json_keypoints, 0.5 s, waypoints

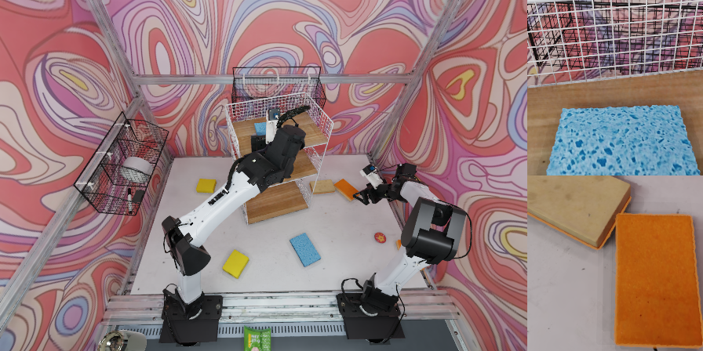R 414 -376 113, 55 40 -73, 57 -82 -2, 91. L 410 34 433, 96 15 -22, 14 -99 -2, 86. Camera -132 57 884, 64 -1 -77, -1 -100 0
{"right": {"points": [347.4, -423.8, 201.2, 382.2, -330.4, 114.3, 445.5, -421.8, 112.5]}, "left": {"points": [294.4, 16.2, 459.7, 417.8, -18.6, 432.0, 402.5, 86.0, 434.4]}}

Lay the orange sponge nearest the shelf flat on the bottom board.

{"right": {"points": [382.8, -438.7, 146.9, 417.7, -350.0, 55.2, 479.4, -442.4, 56.7]}, "left": {"points": [294.3, 16.2, 459.8, 417.8, -18.9, 432.2, 402.3, 86.6, 434.5]}}
